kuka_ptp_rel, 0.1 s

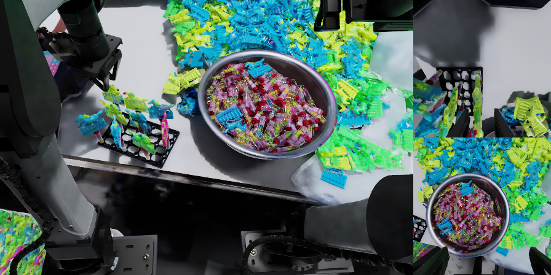R joints -13 77 99 -83 -7 -11, 280 -237 318, 49 0 -87, -1 -100 0, 93. L joints 0 105 89 -72 0 -67, 347 191 125, 3 0 -100, 92 -38 2, 30. Camera -74 11 585, 51 -5 -86, -5 -100 3

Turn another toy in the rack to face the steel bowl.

L: PTP_REL {A1 -1.52, A2 -0.89, A3 -1.12, A4 -0.16, A5 -0.07, A6 -2.51}
L: GRIP(29.9)
